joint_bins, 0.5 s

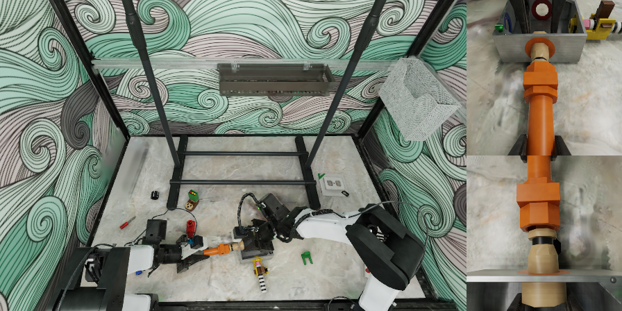R joints 44 107 52 -12 -32 -49, 213 20 27, -11 63 -77, 99 16 -1, 29. L joints 0 84 14 -2 57 70, 185 160 30, 16 -84 -51, -98 -18 -1, 21. Camera -52 74 844, 63 -1 -78, -1 -100 1

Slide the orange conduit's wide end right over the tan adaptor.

128 128 128 128 128 128 0 127 128 129 129 127 125 0
